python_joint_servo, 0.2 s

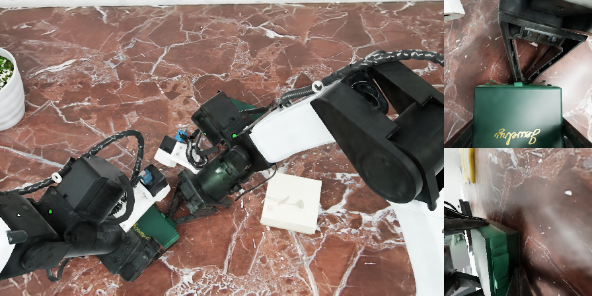R joints 42 124 65 -10 -52 19, 213 70 12, -37 73 -57, 38 -44 -81, 0. L joints -45 69 21 -10 0 1, 182 114 33, 36 -39 -85, -73 -68 0, 84. Camera -119 -12 727, 55 0 -83, -1 -100 0
right.servo_j([0.742, 2.156, 1.139, -0.168, -0.906, 0.326])
right.gripper.move(0.000)
left.servo_j([-0.785, 1.209, 0.372, -0.171, 0.005, 0.023])
left.gripper.move(0.084)

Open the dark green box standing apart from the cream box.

right.servo_j([0.747, 2.153, 1.139, -0.166, -0.912, 0.325])
left.servo_j([-0.790, 1.188, 0.425, -0.269, 0.000, 0.015])
left.gripper.move(0.082)
